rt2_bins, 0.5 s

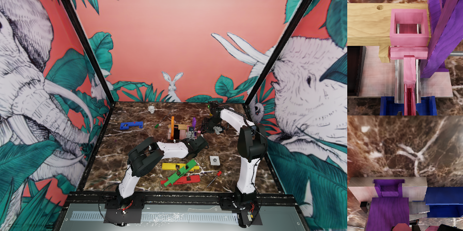R 395 -140 86, 3 40 -92, -100 5 0, 13. L 337 -54 64, 76 -4 -64, -4 -100 1, 9. Camera -129 56 874, 64 -1 -77, 1 -100 1

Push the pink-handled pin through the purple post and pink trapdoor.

0 128 127 128 128 128 128 255 129 128 129 128 128 128 237
